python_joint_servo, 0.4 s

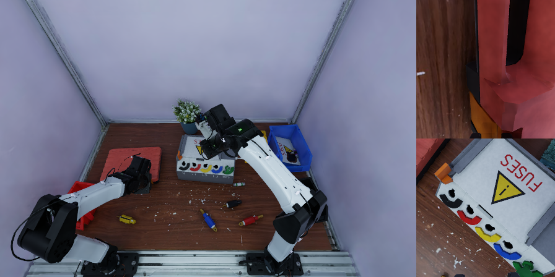R joints 36 97 110 -69 0 0, 329 -64 291, 45 33 -83, 59 -81 0, 32. L joints -20 85 43 -20 -11 -110, 320 222 53, 51 2 -86, 86 5 51, 16. Camera -117 -69 877, 64 1 -77, 0 -100 -1
right.servo_j([0.636, 1.693, 1.924, -1.205, 0.004, -0.001])
right.gripper.move(0.032)
left.servo_j([-0.356, 1.480, 0.750, -0.352, -0.200, -1.926])
left.gripper.move(0.016)

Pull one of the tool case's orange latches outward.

left.servo_j([-0.359, 1.511, 0.734, -0.318, -0.200, -1.929])
left.gripper.move(0.017)
